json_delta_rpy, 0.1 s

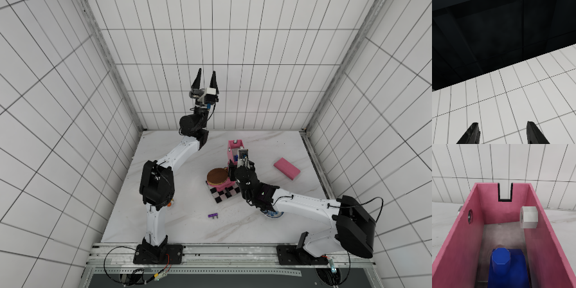R 331 -38 227, 95 13 -27, 13 -99 -3, 63. L 466 91 572, 48 -18 86, 14 -95 -28, 45. Camera -119 57 882, 64 1 -76, 0 -100 0

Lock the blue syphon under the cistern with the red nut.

{"right": {"position": {"x": -0.3, "y": 0.0, "z": -3.0}, "grip": 0.23}, "left": {"grip": 0.48}}
